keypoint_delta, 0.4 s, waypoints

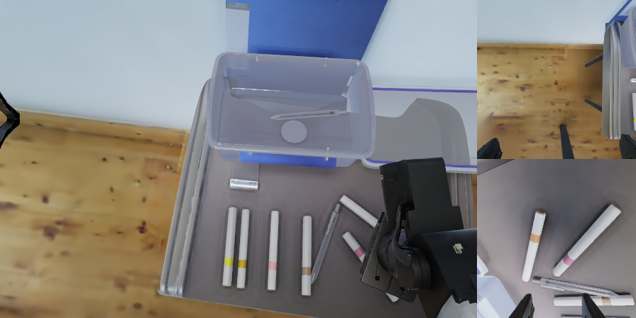R 203 610 99, 10 97 22, -37 24 -90, 41. L -274 388 195, 6 89 46, 100 -2 -9, 93. Camera 704, 0 93 36, 100 0 0

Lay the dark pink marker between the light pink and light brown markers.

R512528483478494520468499516 L500500500
